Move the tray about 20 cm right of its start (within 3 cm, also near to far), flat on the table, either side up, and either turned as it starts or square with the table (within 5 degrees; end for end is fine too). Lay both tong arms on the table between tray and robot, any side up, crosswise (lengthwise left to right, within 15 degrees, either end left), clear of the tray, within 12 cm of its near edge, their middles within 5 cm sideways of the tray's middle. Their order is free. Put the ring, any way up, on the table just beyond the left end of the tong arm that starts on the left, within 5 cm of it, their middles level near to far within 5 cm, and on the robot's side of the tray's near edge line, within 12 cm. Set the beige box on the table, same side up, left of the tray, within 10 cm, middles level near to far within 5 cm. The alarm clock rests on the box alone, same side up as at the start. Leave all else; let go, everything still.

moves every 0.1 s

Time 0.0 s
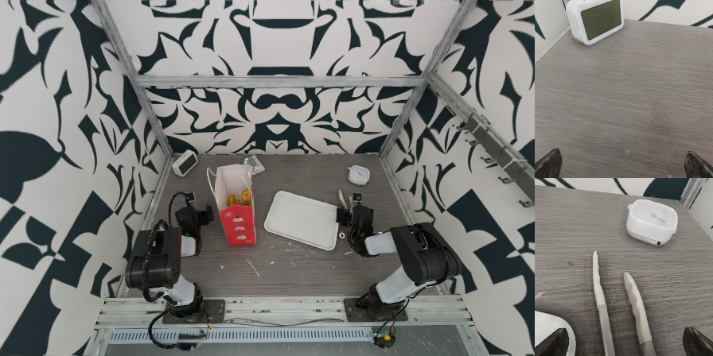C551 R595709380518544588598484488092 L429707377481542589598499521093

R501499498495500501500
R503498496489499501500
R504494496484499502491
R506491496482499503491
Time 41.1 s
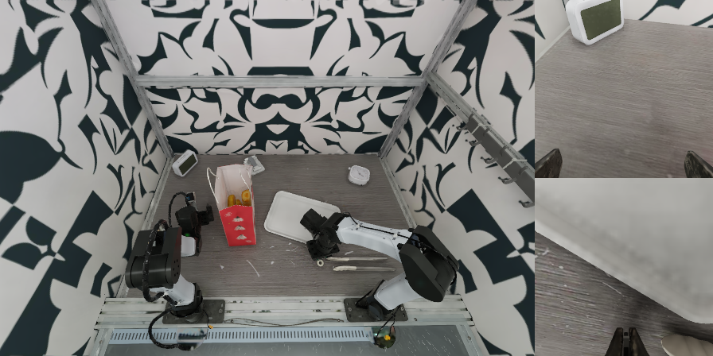C551 R553717329498600501596502528006 L429707377481542589598499521092

R502511494498499497495
R503511494498499497495
R503511494498499497495
R503511494498499497495
R503511494498499497495
R503511494498499497495
R504511494498499497495
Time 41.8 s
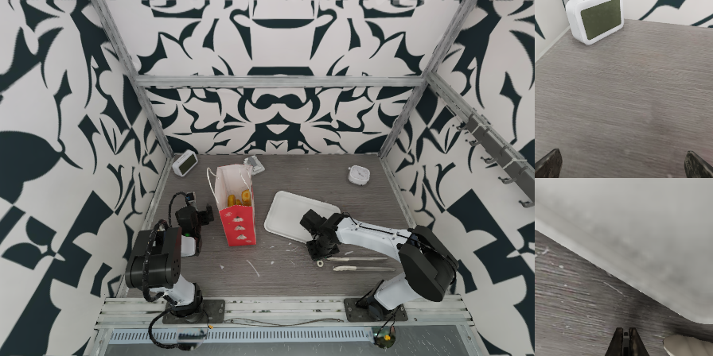C551 R553718328498600500596502528006 L429707377481542589598499521092

R503510494498500497495
R502506497
R501503499
R502503499
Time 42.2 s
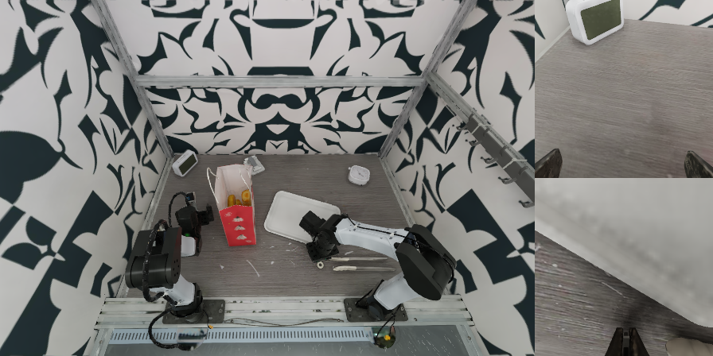C551 R553719328499600499596501528006 L429707377481542589598499521092

R502503499
R502503499
R502503499
R502503499
R502503499
R501503499
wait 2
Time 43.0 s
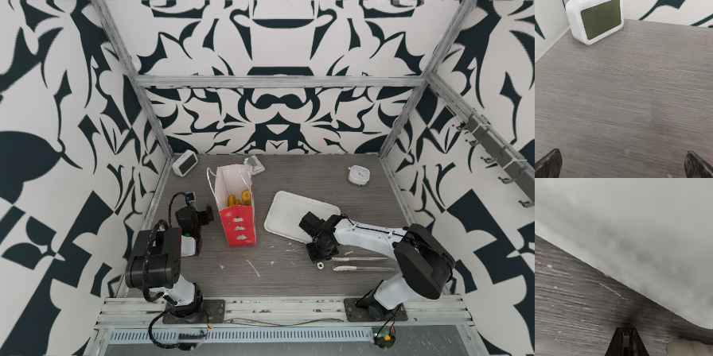C551 R553720327500600499596500528006 L429707377481542589598499521092

hold
R501500500500500500517
R501500500500500500517
R501500500500500500513
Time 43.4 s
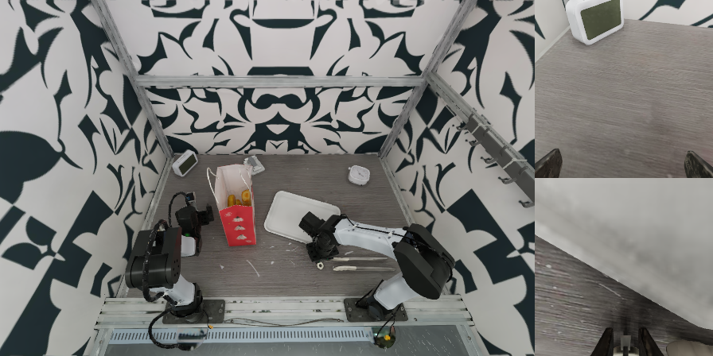C551 R553720327500600499596500528021 L429707377481542589598499521092

hold
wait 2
R500486500
R500473501
R504464508500502500500
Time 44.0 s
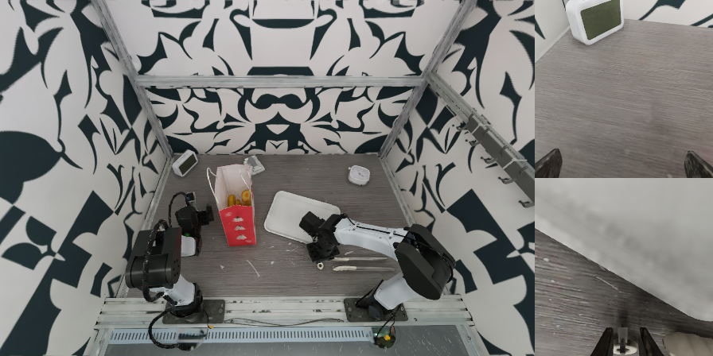C551 R554718327501600498596500528021 L429707377481542589598499521092

R507458517502505501500
R521468533501512501505
R534478545500518499505
R542485556499521499506
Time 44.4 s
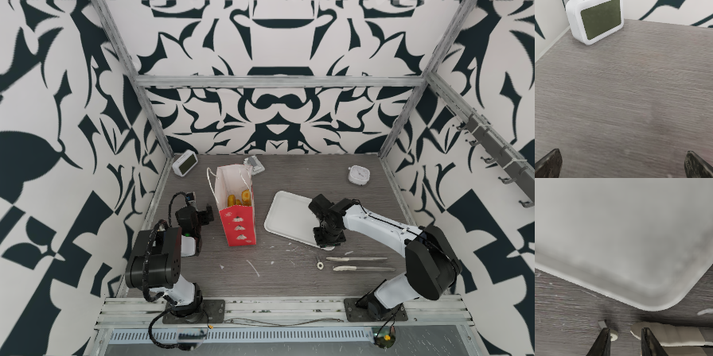C551 R560709339499600500599501511026 L429707377481542589598499521092

R541489560498521499500
R541490562499521500505
R540489563499522500500
R536491556500520501505
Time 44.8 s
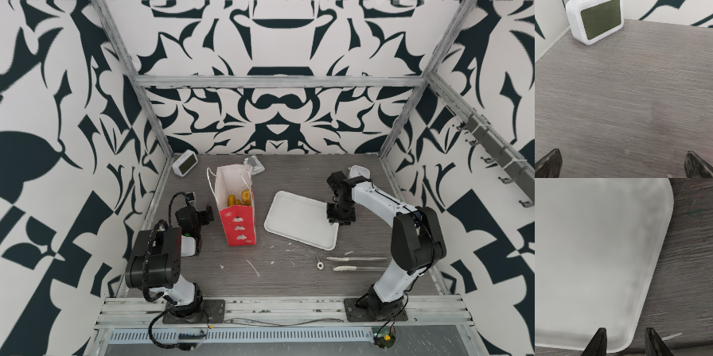C551 R574707361500600500599500483032 L429707377481542589598499521092

R531494549499518501500
R520505529499512500500
R511514516499508501500
R504512505499504501500
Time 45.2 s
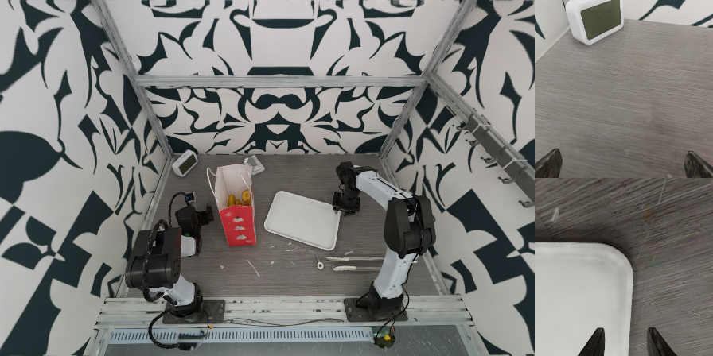C551 R581709371500600499596499471035 L429707377481542589598499521092

R502507504
R501503503
R501501502
R501501502
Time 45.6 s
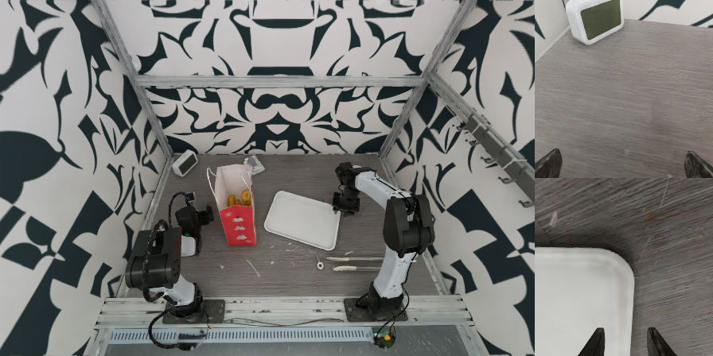C551 R581710372500600499596500471035 L429707377481542589598499521092

hold
hold
hold
hold
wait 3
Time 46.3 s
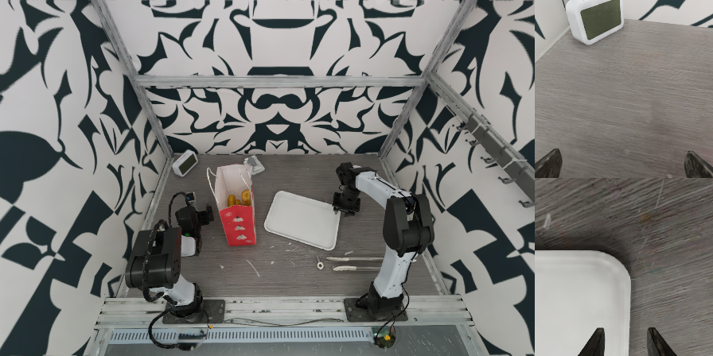C551 R581711372500600499595499470035 L429707377481542589598499521092

hold
R499510502
R499520503500499500500
R499529502
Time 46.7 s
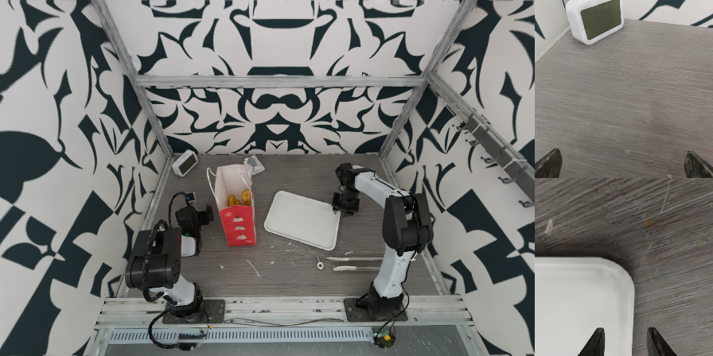C551 R581714373500600499595500469035 L429707377481542589598499521092

R500532499
R499522499
R499510501
R499503502502499500495
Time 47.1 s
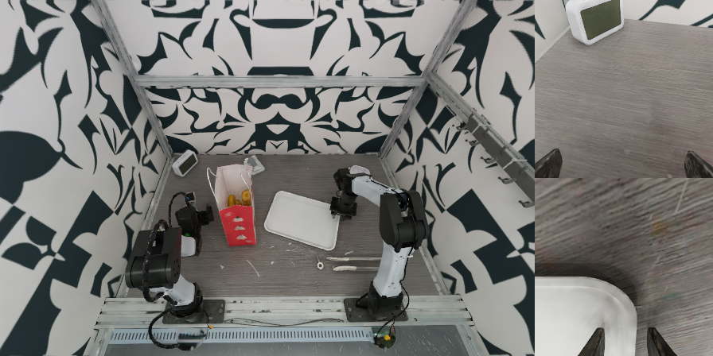C551 R581720373500600498595500469034 L429707377481542589598499521092

R499502500501499500495
R499502498500499500493
R500502496500499500493
R500502496500499500493
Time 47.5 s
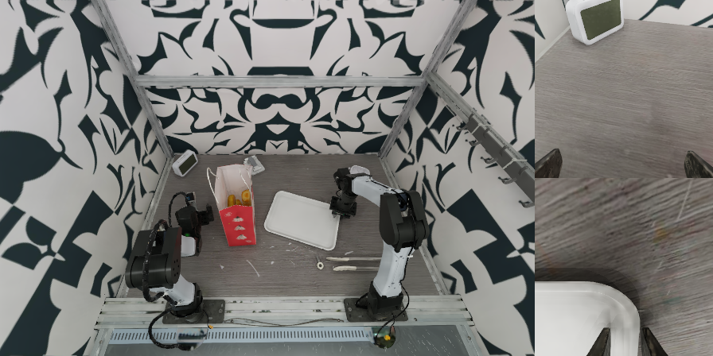C551 R581720373500600499595500469024 L429707377481542589598499521092

R500502496499499499493
R500501497500499499493
R500500497500499500493
R500500497500499500493
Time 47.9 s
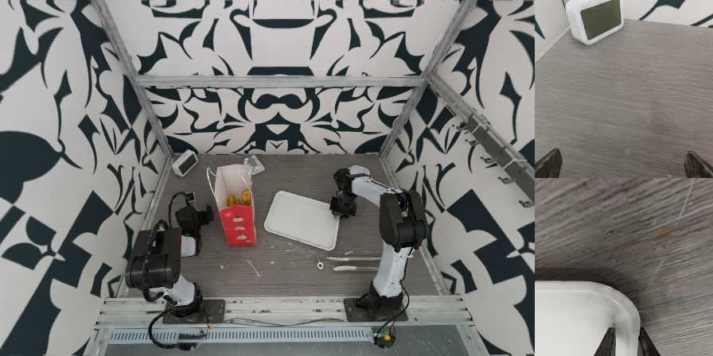C551 R581721373499600499595501469017 L429707377481542589598499521092

R500501497500499500495
R499501497500498499493
R499501496499498499494
R499501496499498499495
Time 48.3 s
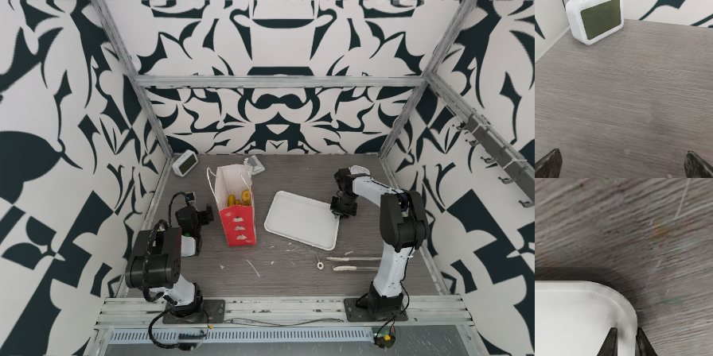C551 R581720373499600499595501469014 L429707377481542589598499521092

R499501497499498499495
R499501497500498499506
R499501497
R499501497
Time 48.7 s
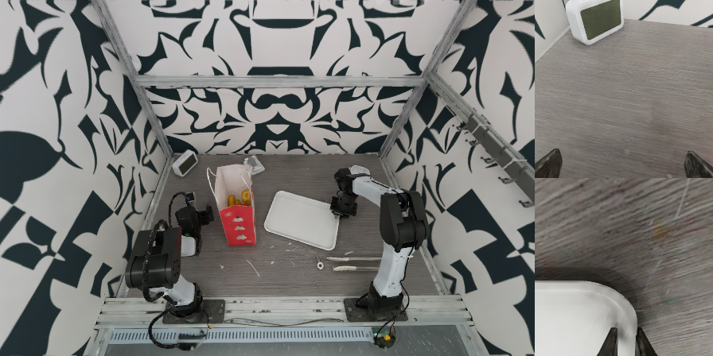C551 R581720373499600499595501469014 L429707377481542589598499521092

R499501497
R499501497
R500501497
R500501497
R514502496
R528502496
R545502497
R562502497499499497500
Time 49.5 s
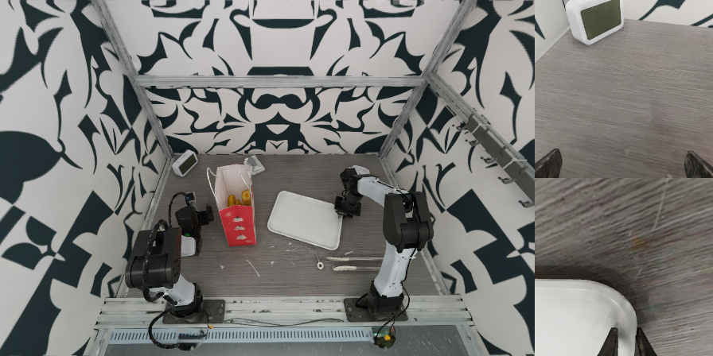C551 R587720374495600501595505469013 L429707377481542589598499521092

R570502496498499496500
R500500500500500500500
R500500500500500500500
R489500500
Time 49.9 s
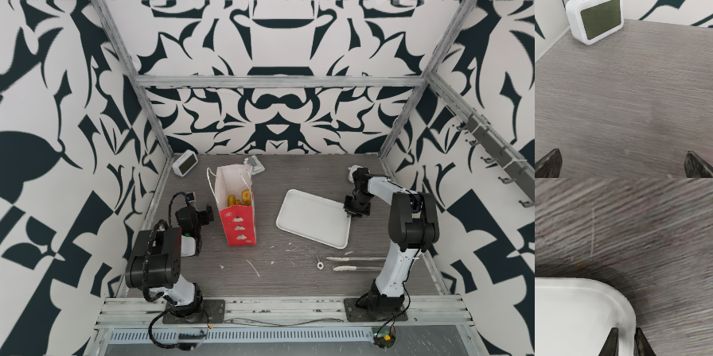C551 R594720375495600502594505468013 L429707377481542589598499521092

R496500499
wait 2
R509498498497500498500
R520495498496500495500
R534495497496500496500
